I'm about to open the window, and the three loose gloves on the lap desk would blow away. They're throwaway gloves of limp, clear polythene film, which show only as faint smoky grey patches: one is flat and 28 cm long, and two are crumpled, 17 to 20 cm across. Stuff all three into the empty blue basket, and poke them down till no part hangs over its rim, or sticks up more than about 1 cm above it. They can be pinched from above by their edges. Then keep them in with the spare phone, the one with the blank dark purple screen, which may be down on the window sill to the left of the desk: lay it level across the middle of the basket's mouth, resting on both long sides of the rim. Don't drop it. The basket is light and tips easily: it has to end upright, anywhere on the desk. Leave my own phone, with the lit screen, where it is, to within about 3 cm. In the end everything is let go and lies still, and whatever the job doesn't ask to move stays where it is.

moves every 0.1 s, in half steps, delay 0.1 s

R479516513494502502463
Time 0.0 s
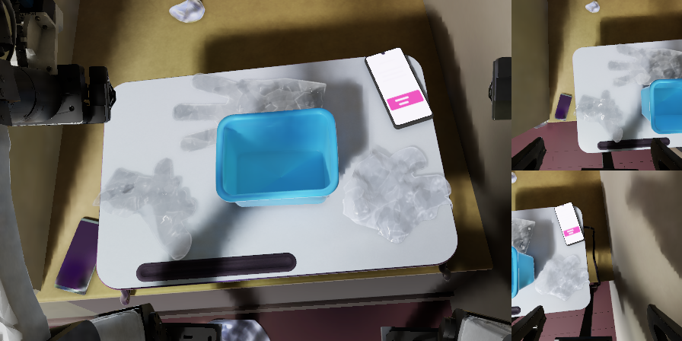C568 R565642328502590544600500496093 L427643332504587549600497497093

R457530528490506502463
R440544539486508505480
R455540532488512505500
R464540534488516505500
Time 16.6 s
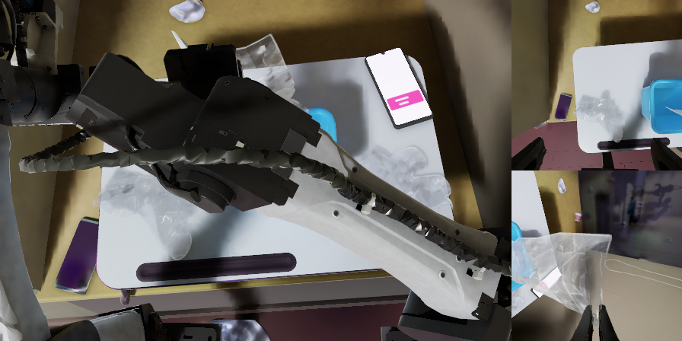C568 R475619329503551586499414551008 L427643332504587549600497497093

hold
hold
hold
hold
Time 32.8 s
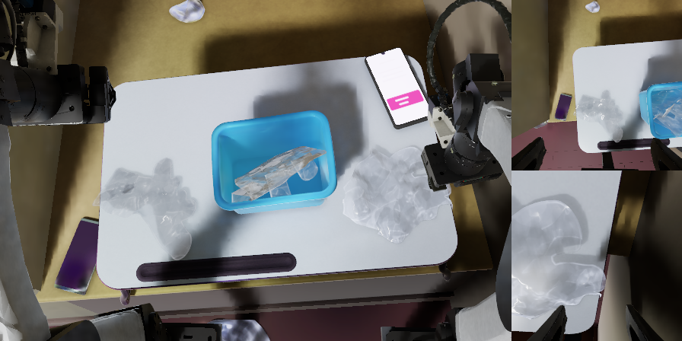C568 R556708325501600497598499518055 L427643332504587549600497497093

R502536508
R502532506
R502530504
R502530502
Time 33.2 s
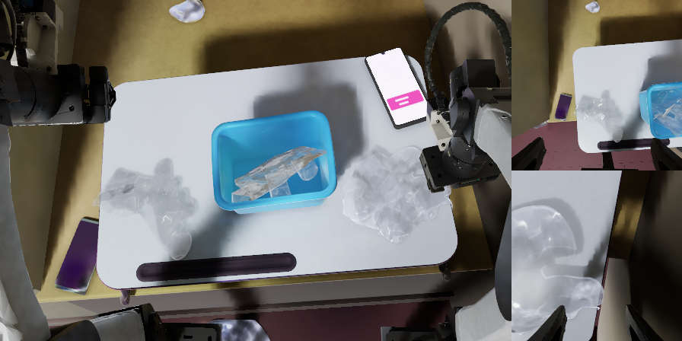C568 R556712326502600498598498518055 L427643332504587549600497497093

R502532500
R502528500496496500500
R500522498496496500463
R500516498496496500463
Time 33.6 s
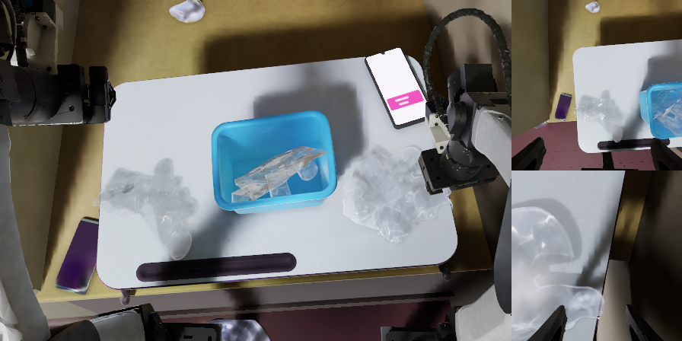C568 R556715326502600498598498519047 L427643332504587549600497497093

R500514498496496500480
R500512496496496500500
R502512496496496500500
R500512496
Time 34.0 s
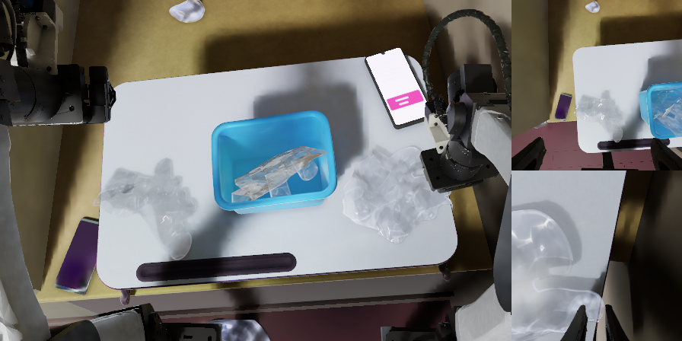C568 R556716326502600498598498519019 L427643332504587549600497497093

R500508498496498500481
R500504498498498500481
R500500500498500500490
R500500500500500500490
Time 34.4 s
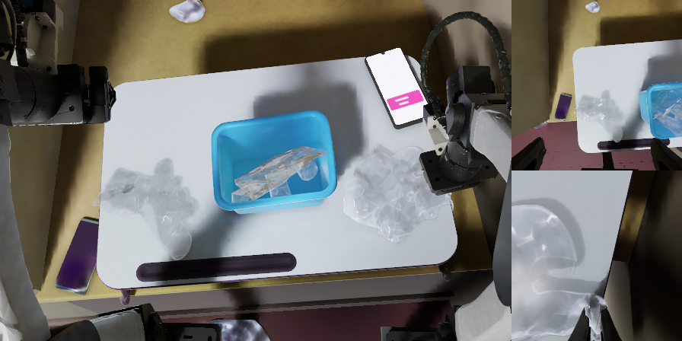C568 R556717326502600497598499521011 L427643332504587549600497497093

R500500500500500500490
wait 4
R498476498500496500490
R494454498502492500490
R484408499506484502490
R476368505514476501490
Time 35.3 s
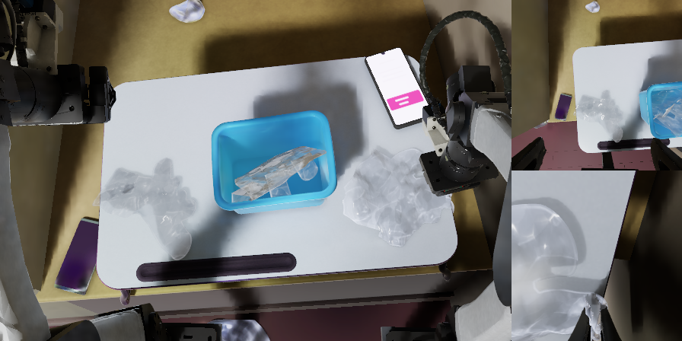C568 R556715325502600495598499522011 L427643332504587549600497497093

R468350509518468501490
R462358504514462501490
R460386494508456500490
R459406490504452498490
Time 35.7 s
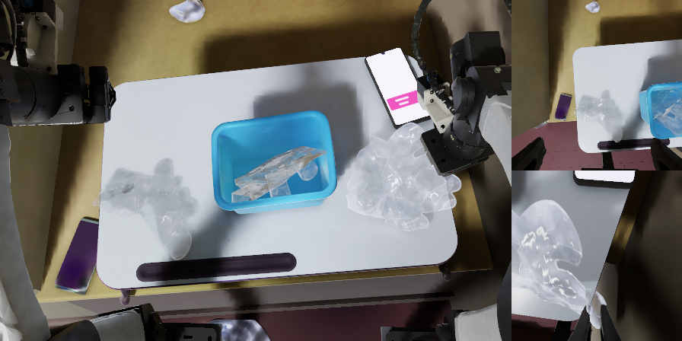C568 R552695329503600506593495536010 L427643332504587549600497497093

R458412494506448498490
R456410502510448498490
R454408506514446497490
R454408506516446497490
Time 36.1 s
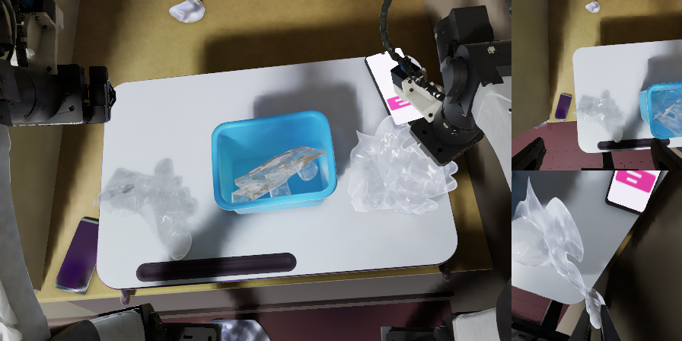C568 R546683330503600508582493557010 L427643332504587549600497497093

R454408506516446497490
R454408508516446497490
R452414508516446497490
R448422506514446495490
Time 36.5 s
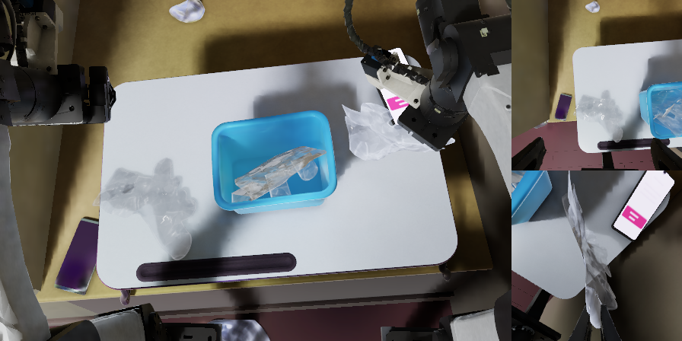C568 R539670333501599517563487576010 L427643332504587549600497497093

R444438505512444495490
R440446507510444494490
R436452509510446494490
R430454509512446495490
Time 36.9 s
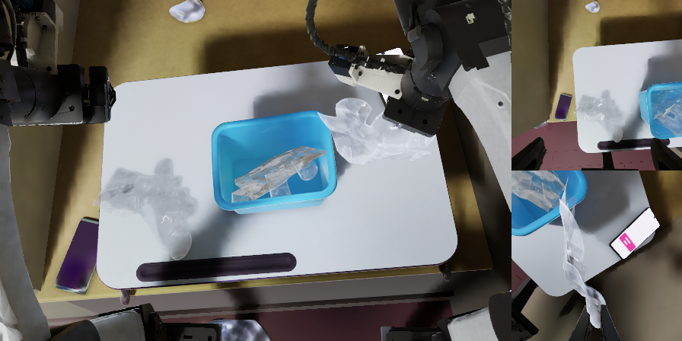C568 R530661335498598522540481590010 L427643332504587549600497497093

R422462510512446495490
R418470508512446493491
R412478510512448493491
R410484510514448493491
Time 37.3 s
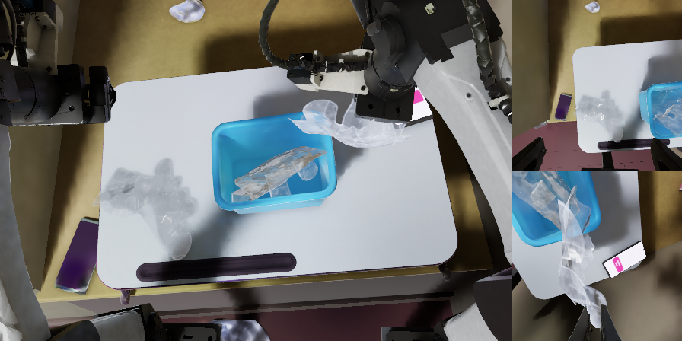C568 R517657337495597525513476596010 L427643332504587549600497497093

R438486509510464498491
R436484511512464497491
R427482515514462499491
R437482515514468501491
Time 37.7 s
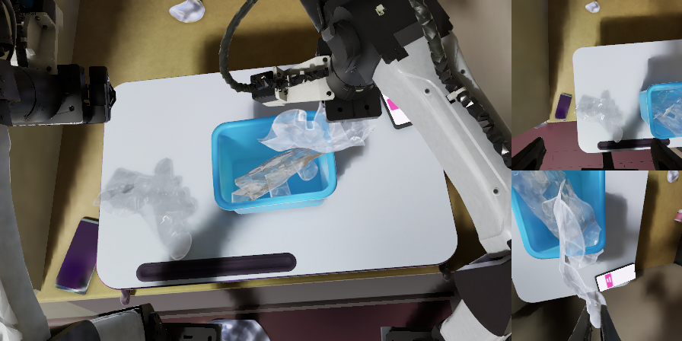C568 R507658337493596526492474596010 L427643332504587549600497497093

R424486512514464501491
R427486513514462499491
R433484515514468501491
R434486511512468501491
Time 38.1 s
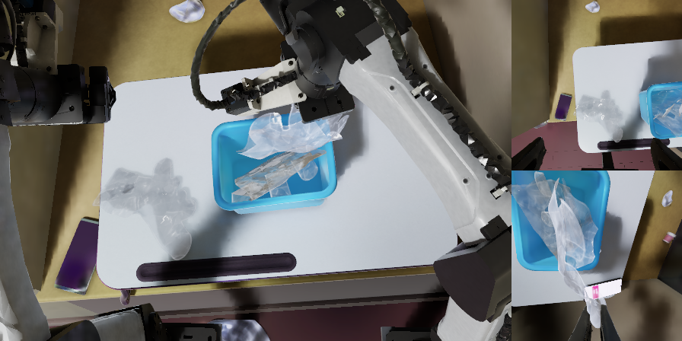C568 R496658339491596528474471592010 L427643332504587549600497497093

R444486509512472501491
R446482511512474501491
R450482508510476504491
R458484508510480504491
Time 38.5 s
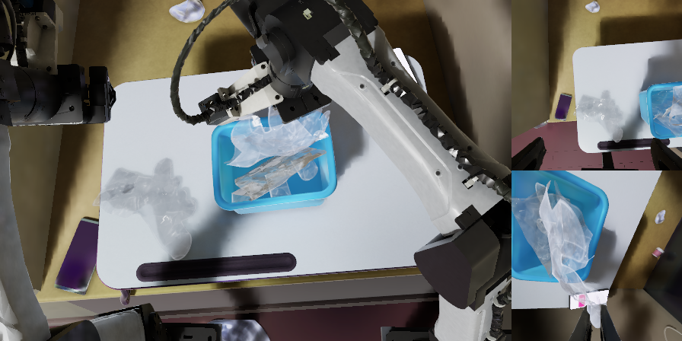C568 R489659340488595529461469587010 L427643332504587549600497497093

R464484506508484504491
R466484504508486504491
R466484504508486504491
R468486501506486504491
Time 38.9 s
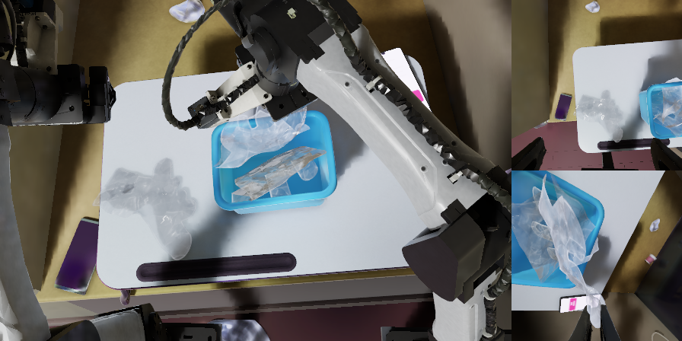C568 R485659341487595530455468583010 L427643332504587549600497497093

R468484501506488504491
R474484501506490504491
R480486499504492504491
R488486497504496504491
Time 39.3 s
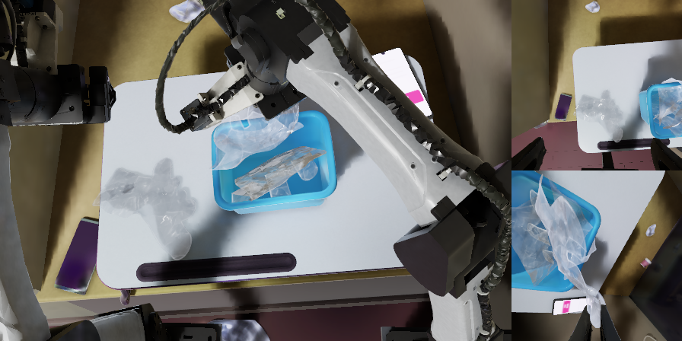C568 R482659341486594530451467581010 L427643332504587549600497497093

R488486499504496504491
R488486497502498504491
R490486496502498504491
R490488496
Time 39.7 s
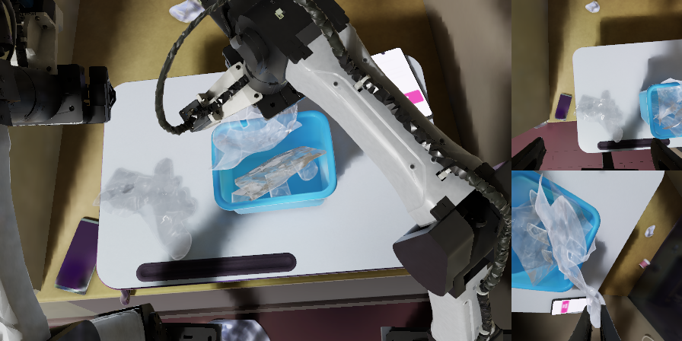C568 R481658341485594531450466580010 L427643332504587549600497497093

R494494496
R498496496
hold
hold
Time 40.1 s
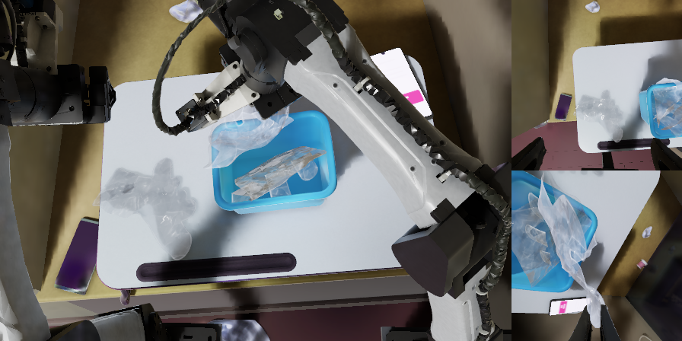C568 R480657341484594532450465579010 L427643332504587549600497497093

hold
R505500484
R511500473
R516500465
R513488473504500506491
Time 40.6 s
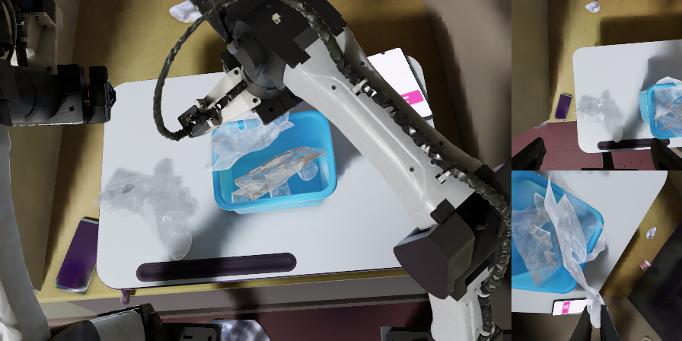C568 R481660339486595529448468579010 L427643332504587549600497497093

R511478479506502508491
R509480482506502508491
R509486480504502506491
R509490480504502506491
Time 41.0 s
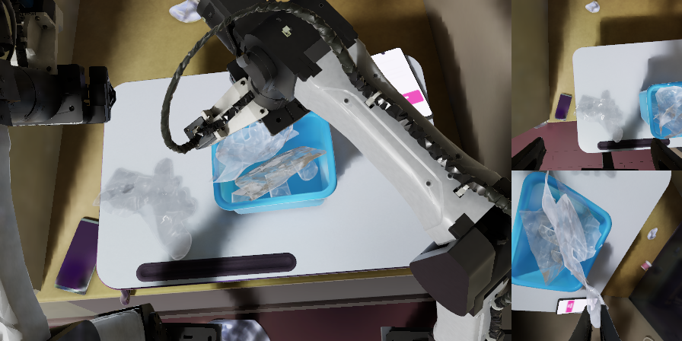C568 R483659335485594529448467579010 L427643332504587549600497497093

R509488482504502506491
R509488482504502506491
R507486484504502506491
R505488488504502506491
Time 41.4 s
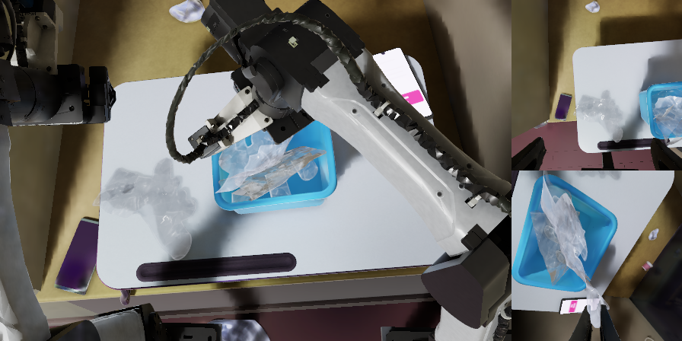C568 R484659333485594529448467579010 L427643332504587549600497497093

R504488494504504506491
R504490496504504504491
R504490496504504504491
R504490496504502504491
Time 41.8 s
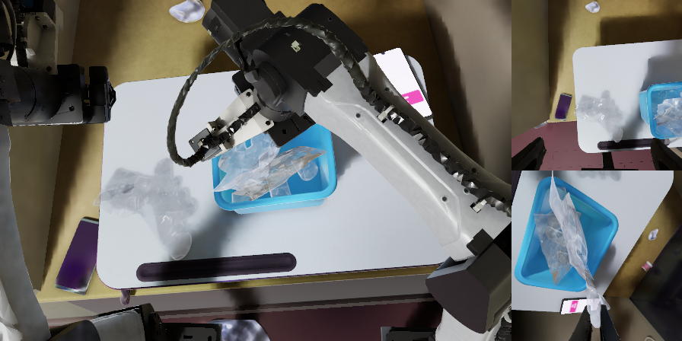C568 R484659332484594530448467579010 L427643332504587549600497497093

R504490498
R502492500
hold
hold
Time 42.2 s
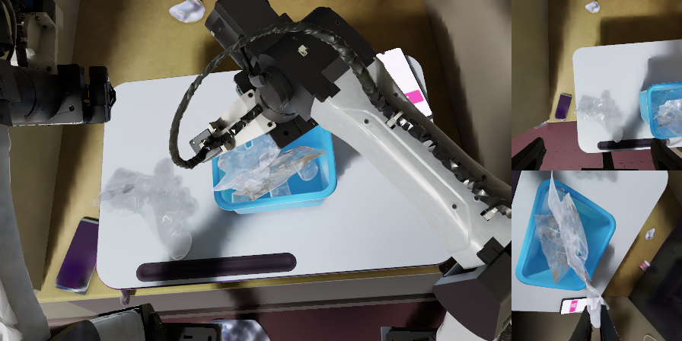C568 R485657331483593531449464578010 L427643332504587549600497497093

hold
hold
hold
R513518521
R526534543500502500491
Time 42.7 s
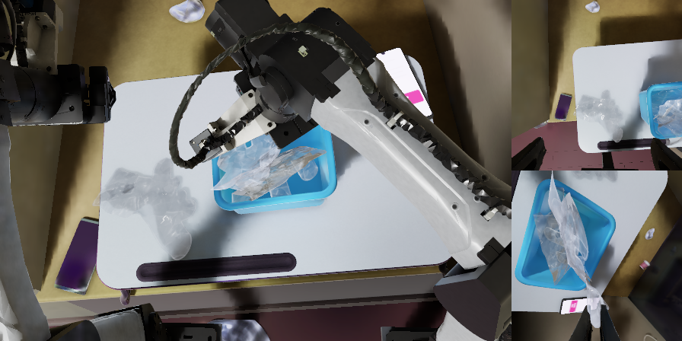C568 R485658332483593532449464578010 L427643332504587549600497497093

R526554549
R522562549
R503566532500496502491
R491564520500494504491
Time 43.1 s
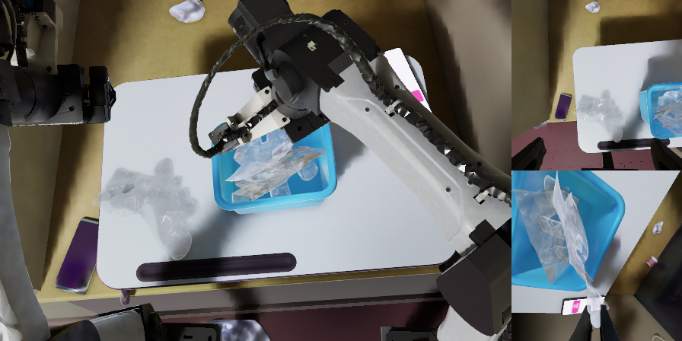C568 R490666337486594531451467581010 L427643332504587549600497497093

R485560513496494502491
R484562509494496500491
R484566507488496495491
R484580501482496491491
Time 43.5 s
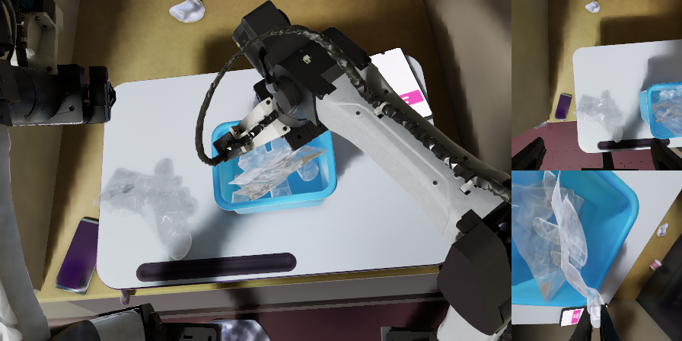C568 R489675338486595529450468581010 L427643332504587549600497497093

R488586499477498487491
R494578496479498487491
R498568496481500487491
R500546494488500491491
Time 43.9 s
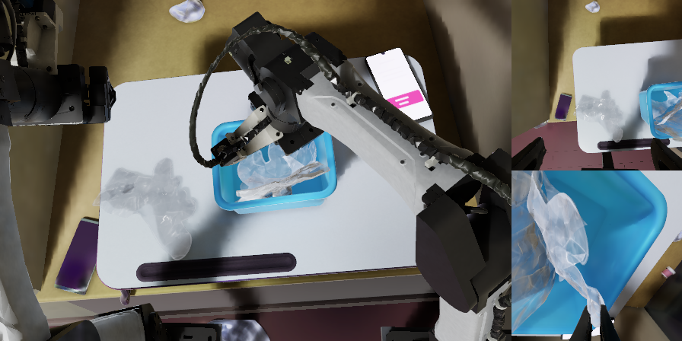C568 R487686339490597522449476582010 L427643332504587549600497497093

R500538494488500493491
R500536494488500493491
R500540496488500493491
R500542496488500493491
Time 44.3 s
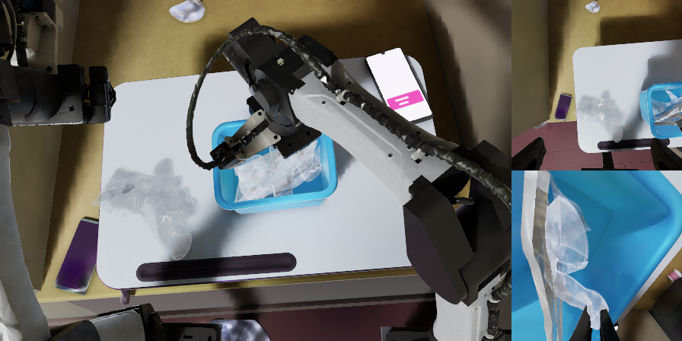C568 R487689338492598519448480583009 L427643332504587549600497497093

R500538496488500493491
R500536494488500493491
R500536494488498493491
R500528496490498494491
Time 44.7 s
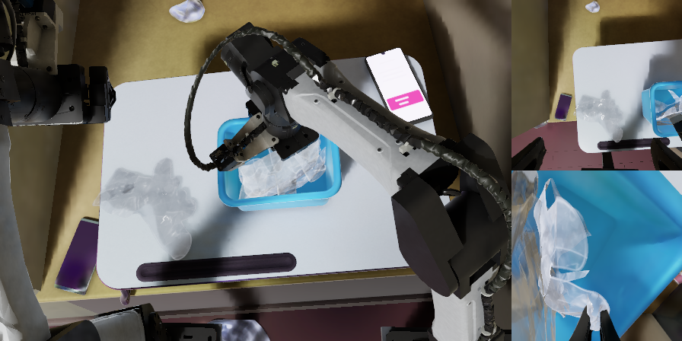C568 R486693338493598516448483584009 L427643332504587549600497497093

R500522496492500494491
R500516496492500496491
R500516498494500496491
R502516498494500496491
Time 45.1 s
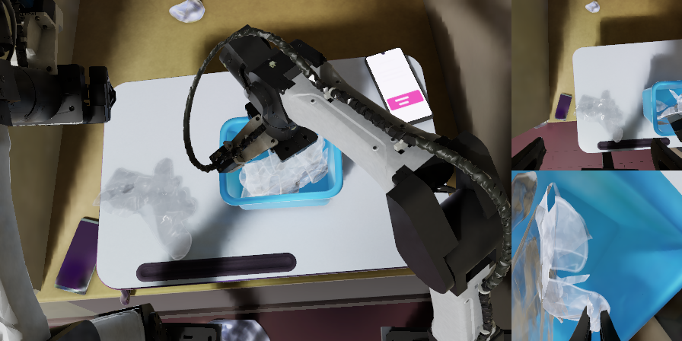C568 R486694338494599515448484584009 L427643332504587549600497497093

R502516498492500496491
R502514498494500496491
R502508496496500496491
R504502496
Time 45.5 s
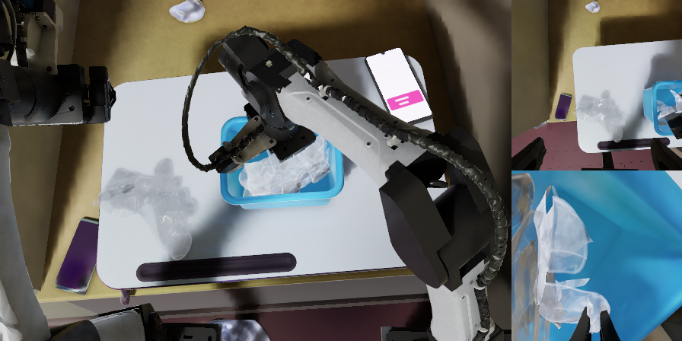C568 R486696338495599513448486584009 L427643332504587549600497497093

R504498498
hold
hold
hold
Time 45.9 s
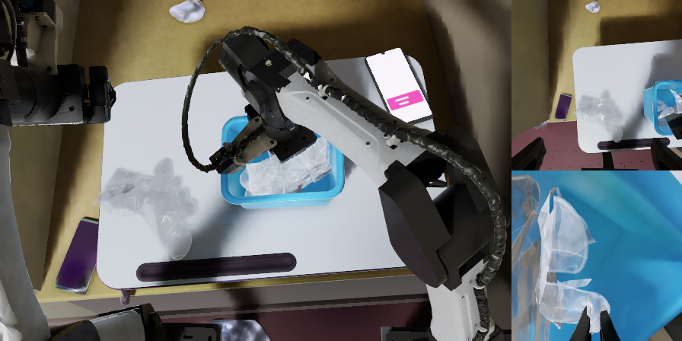C568 R486696338496599512448487584009 L427643332504587549600497497093

hold
hold
R500500502500500500519 L504528504496514502460
R500500502500500500519 L508556506492528506460
R500470498498510498515 L510572508490538506471
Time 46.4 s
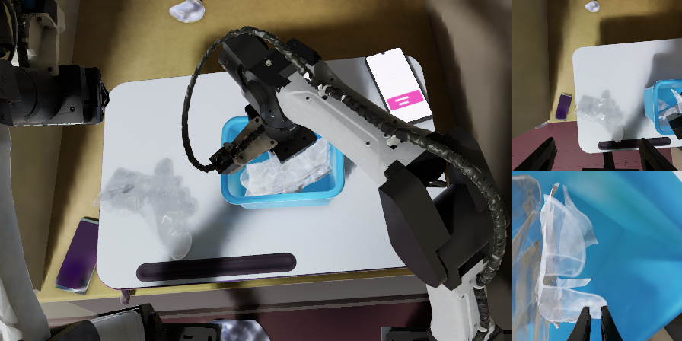C568 R486696338496599512448487584019 L427645332505588547600498494064

R500440496494522496500 L513566511492542506490
R500426494494528496500 L511546516498538506495
R513426485490538494500 L511554518498540506500
R531436473484544491500 L513570517494544506500
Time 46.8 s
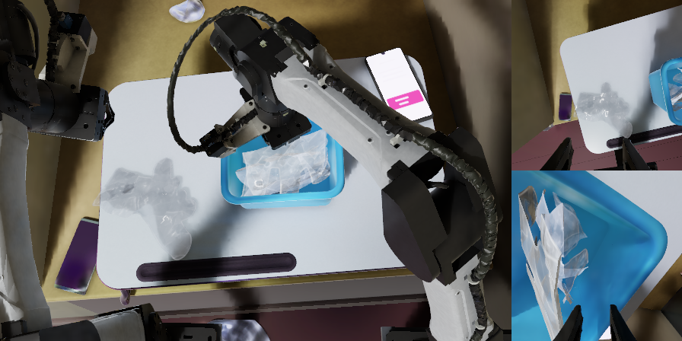C568 R485688340496599513454486588027 L428655332509591540598500479045

R543458470482550497500 L515584517490550508500
R547474472484552505500 L515586519490552508500
R555490473487552513500 L515584521490554508500
R557486479491554520500 L517582519492554506500
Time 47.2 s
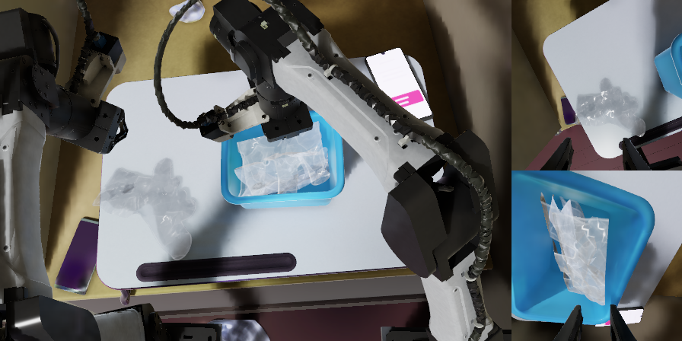C568 R489681338501600507476494597027 L429668333513594531590502457045

R551478486497554528500 L519584519492554506500
R542474492503552532500 L519586515490554506500
R538480494503552532500 L519586515490554506500
R536484496503550532500 L517586515490554506500
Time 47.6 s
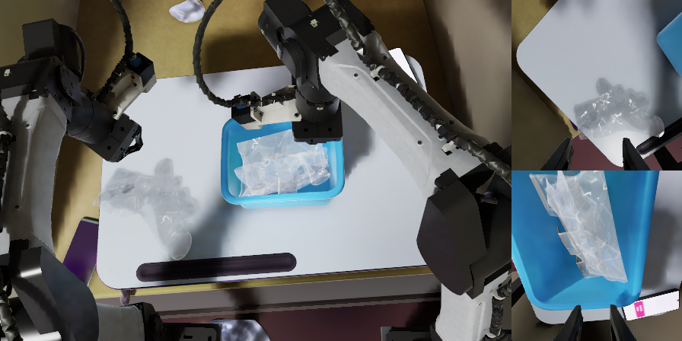C568 R501681335496600503504497600027 L431682335516597521577502436045

R534486500503552532500 L515588511488554507500
R534486500503550532500 L514588509488554509500
R534484500506550534500 L512590507488554509500
R534484498506550534500 L510590506488552509500
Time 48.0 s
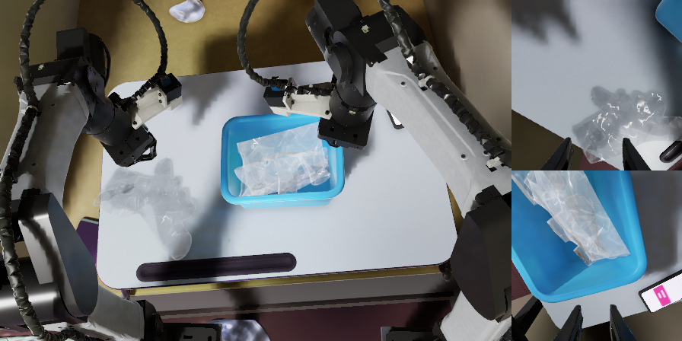C568 R510681334487599504530500595027 L433695338517598511558499418045

R532486500505550532500 L506562502490538506500
R528486501505550532500 L502534498494524504500
R526490503505550532500 L500512496496512502500
R526494501505550532500 L500506492496508502500
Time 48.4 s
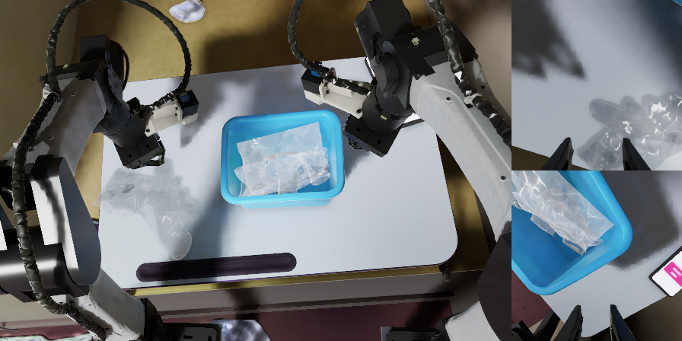C568 R518681333479597508554505584027 L434704340515599506543498410045

R524494501503548532500 L502506490496504500500
R524496501501548532500 L502506490494504500500
R522500503496544532500 L504506490
R524504501492544534500 L504506490
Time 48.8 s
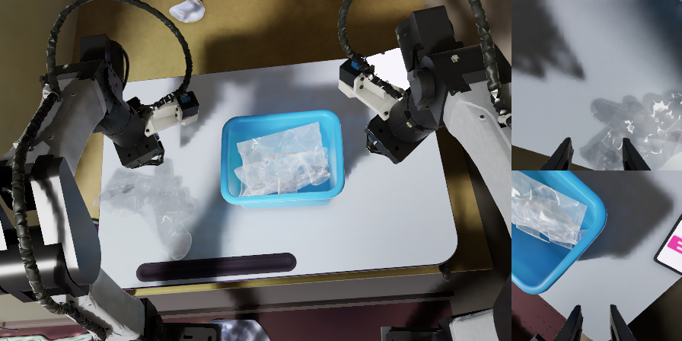C568 R525683332471595512573514567027 L434704340515599506541499409045

R520508499490542535500 L502506490
R518512493488540535500 L500504492
R514514493488540535500 L500502494
R512514493488540535500 L500502496
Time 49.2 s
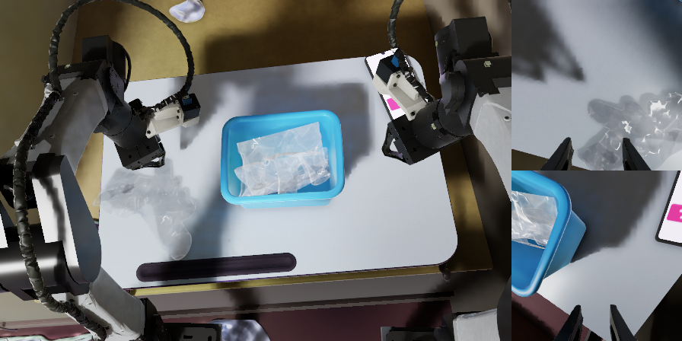C568 R531687331462592510584529546027 L434705339515599504540497408045

R508516496488538533500
R506512498489534531500
R502510500493528526500
R498506502497518520500
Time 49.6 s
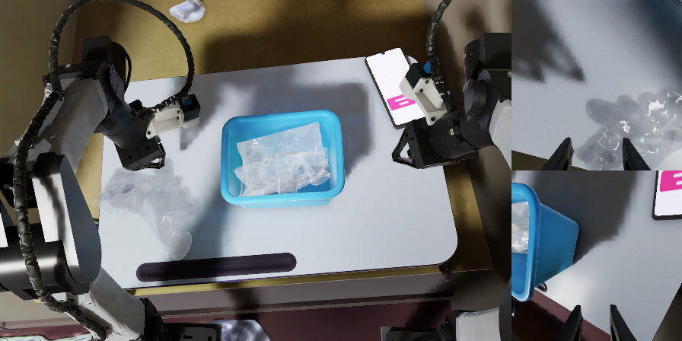C568 R535691330454588510587543525027 L434705338515599503540497408045

R496506500499514518500
R496508500499514518500
R500510498497516518500
R502512500495518518500
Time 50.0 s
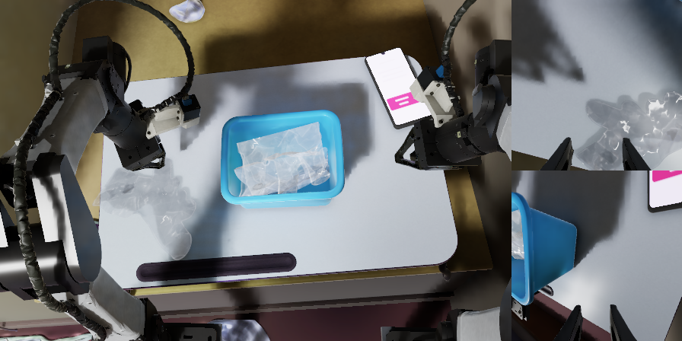C568 R536693329450586511586548515027 L434705338515599503540497408045

R502510500497516518500
R498506502499512514500
R494502500503506512500
R492498502504502510500
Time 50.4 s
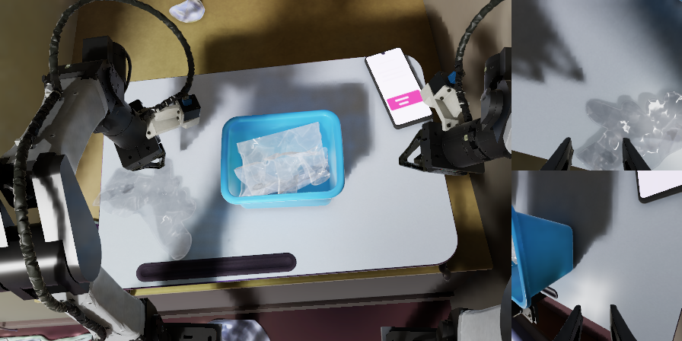C568 R538694328447584512585553507027 L434705338515599503540497408045

R492498502504502508500
R494498502504502508500
R494500502504502508500
R496498502504500506500
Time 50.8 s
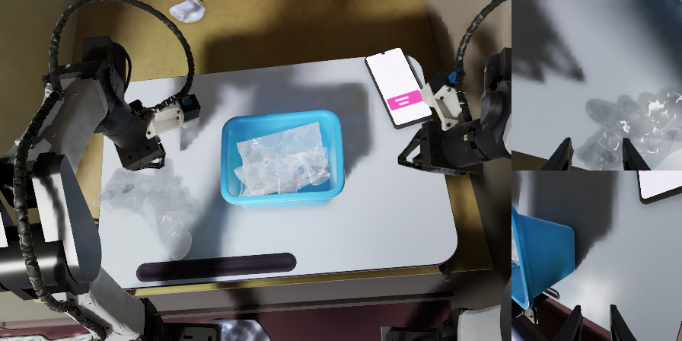C568 R537694329446583512584554506027 L434705338515599503540497408045

R496496502
R498496502
hold
hold
